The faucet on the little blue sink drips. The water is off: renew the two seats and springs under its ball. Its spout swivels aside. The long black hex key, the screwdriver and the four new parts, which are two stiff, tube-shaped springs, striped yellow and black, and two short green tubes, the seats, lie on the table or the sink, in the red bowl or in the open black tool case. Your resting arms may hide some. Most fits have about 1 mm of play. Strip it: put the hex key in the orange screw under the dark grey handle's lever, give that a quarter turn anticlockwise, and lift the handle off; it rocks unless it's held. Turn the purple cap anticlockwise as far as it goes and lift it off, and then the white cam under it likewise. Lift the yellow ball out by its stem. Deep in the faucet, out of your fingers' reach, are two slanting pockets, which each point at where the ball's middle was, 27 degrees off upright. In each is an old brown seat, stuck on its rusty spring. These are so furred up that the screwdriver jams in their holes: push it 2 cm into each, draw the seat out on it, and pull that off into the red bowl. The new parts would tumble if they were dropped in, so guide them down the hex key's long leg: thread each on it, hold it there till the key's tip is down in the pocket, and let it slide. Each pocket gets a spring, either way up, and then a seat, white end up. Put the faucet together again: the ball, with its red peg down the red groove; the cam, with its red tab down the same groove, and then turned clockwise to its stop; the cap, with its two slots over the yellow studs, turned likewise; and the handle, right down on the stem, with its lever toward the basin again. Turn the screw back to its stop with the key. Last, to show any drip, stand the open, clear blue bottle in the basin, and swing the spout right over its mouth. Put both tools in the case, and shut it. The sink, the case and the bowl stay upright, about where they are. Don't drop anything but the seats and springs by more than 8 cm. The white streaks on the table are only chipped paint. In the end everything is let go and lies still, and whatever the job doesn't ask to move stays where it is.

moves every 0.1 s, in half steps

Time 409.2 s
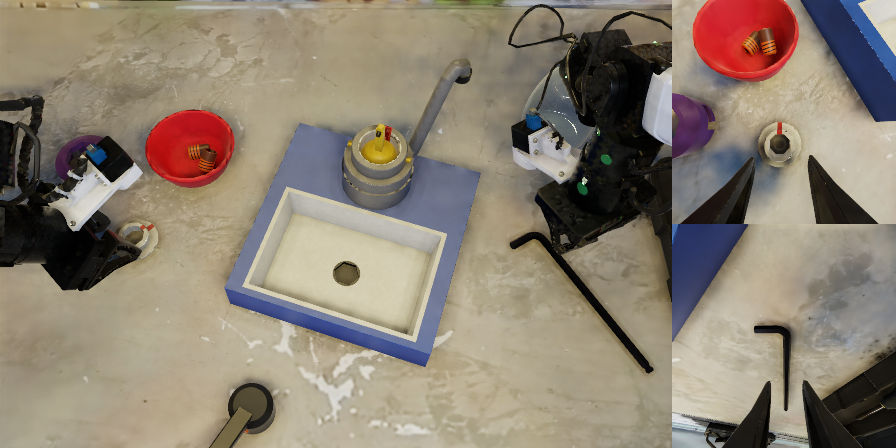C561 R569662332507599490587499549031 L442666336542582539569499428053

L509514516505494503500
L507514519505494503500
L509516516503496503500
L510518514
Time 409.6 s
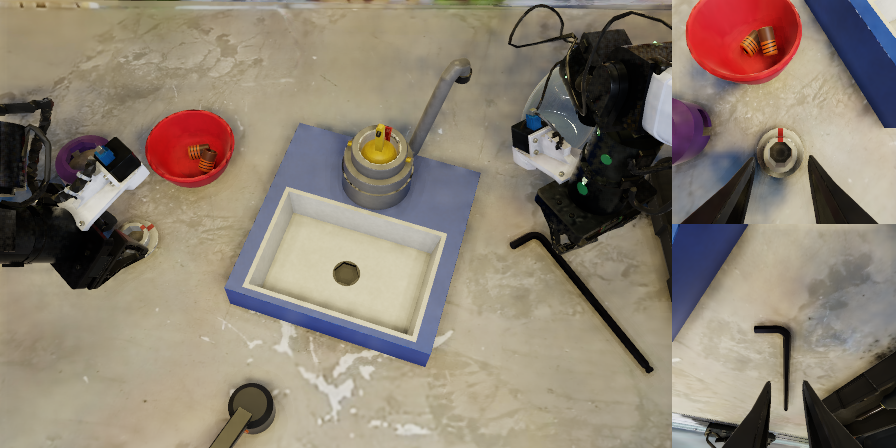C561 R569662332507599490587499549031 L443668338542582540570500428053

L508514512
L505508511
L505502511505496503500
L505502509
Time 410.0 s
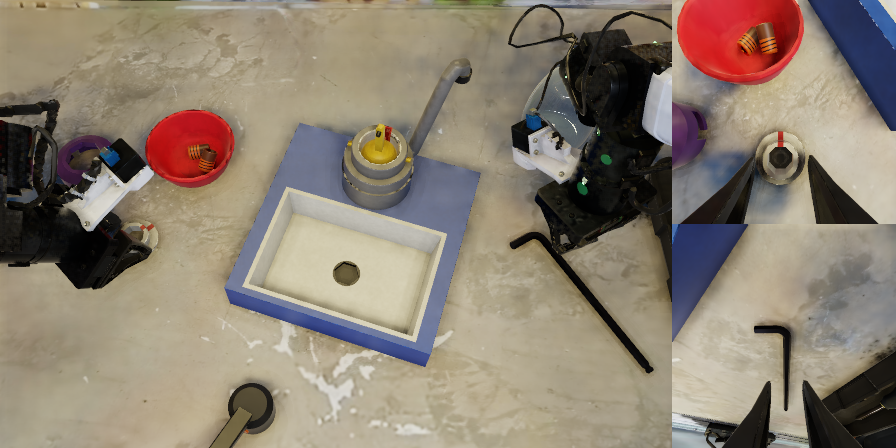C561 R569662332507599490587499549031 L444670339542582540570500428053

L504502507
L504504505
L503504503
L501502504
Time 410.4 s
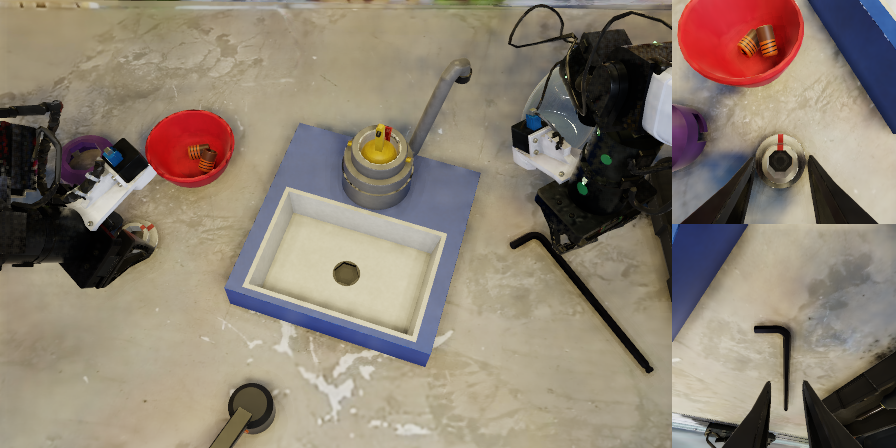C561 R569662332507599490587499549031 L444670339541581541570501429053

hold
hold
hold
hold
